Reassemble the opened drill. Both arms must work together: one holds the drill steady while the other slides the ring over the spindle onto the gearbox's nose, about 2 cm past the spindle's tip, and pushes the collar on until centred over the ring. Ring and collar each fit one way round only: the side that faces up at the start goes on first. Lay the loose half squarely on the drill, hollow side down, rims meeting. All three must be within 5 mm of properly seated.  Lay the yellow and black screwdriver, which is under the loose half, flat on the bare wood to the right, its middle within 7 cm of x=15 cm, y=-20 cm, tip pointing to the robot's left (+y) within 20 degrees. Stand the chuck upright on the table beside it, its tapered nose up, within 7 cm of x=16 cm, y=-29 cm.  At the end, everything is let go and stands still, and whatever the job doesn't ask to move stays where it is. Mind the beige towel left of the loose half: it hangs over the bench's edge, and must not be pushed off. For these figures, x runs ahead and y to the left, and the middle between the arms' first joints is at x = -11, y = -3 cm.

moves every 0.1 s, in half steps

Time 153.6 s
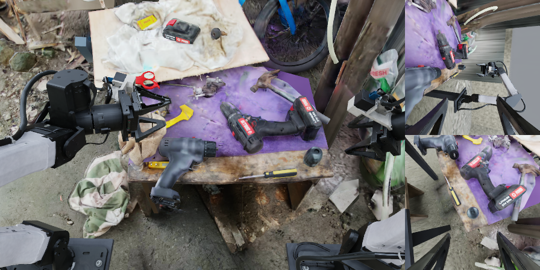C556 R584643343439576524536499593071 L480626349592522531523403500074

hold
hold
hold
hold
hold
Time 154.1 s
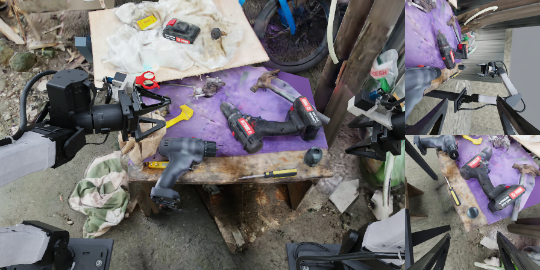C556 R584643343439576524536499593071 L480626349592522531523403500074

hold
hold
hold
hold
hold
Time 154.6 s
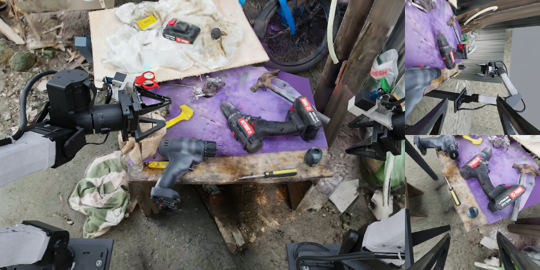C556 R584643343439576524536499593071 L480626349592522531523403500074

done
